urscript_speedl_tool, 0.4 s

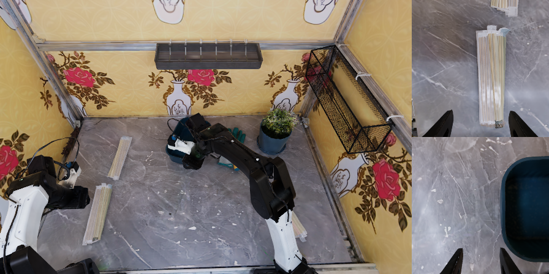R -65 768 506, -43 89 14, 32 0 95, 40. L -433 757 339, 0 96 28, 100 -1 3, 62. Camera 882, 0 77 64, 100 0 0

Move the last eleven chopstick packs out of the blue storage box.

speedl(in_tool([0.017, 0.012, -0.007, -0.06, 0.05, -0.02]), a=5) # right
rq_move(144) # right
speedl(in_tool([0.000, 0.000, 0.000, 0.00, 0.00, 0.00]), a=5) # left
rq_move(83) # left
